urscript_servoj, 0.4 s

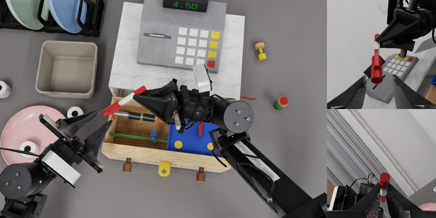R joints 28 106 65 68 -58 61, 353 55 308, 6 97 24, 76 11 -64, 9. L joints -16 60 24 48 32 36, 311 131 279, 70 -70 14, -48 -61 -63, 30. Camera 160 5 907, 28 0 -96, 6 -100 2
servoj([0.4915, 1.8546, 1.1402, 1.1852, -1.0156, 1.0685]) # right
rq_move(229) # right
servoj([-0.2710, 1.0505, 0.4138, 0.8365, 0.5523, 0.6226]) # left
rq_move(165) # left

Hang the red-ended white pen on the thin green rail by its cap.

rq_move(255) # right
servoj([-0.2981, 1.1106, 0.4568, 0.8453, 0.5215, 0.6106]) # left
rq_move(164) # left
